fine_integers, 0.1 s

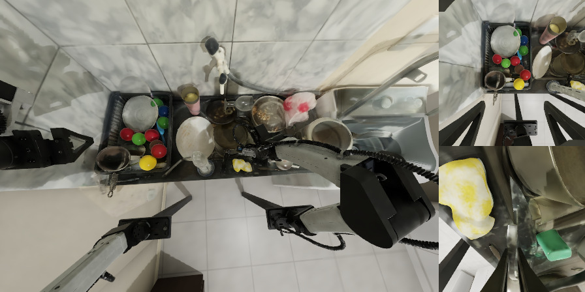R 279 -214 33, 2 -7 -100, 95 -31 4, 14. L 281 355 380, 47 -1 -89, 0 -100 1, 94. Camera 172 10 666, 27 -5 -96, -6 -100 3
27938,-21393,3269,24811,18068,-399,1406,28097,35473,38045,30404,-11,7501,9400

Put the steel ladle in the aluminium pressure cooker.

28349,-23155,11234,26229,15632,557,0,28094,35468,38049,30402,-12,7502,9400
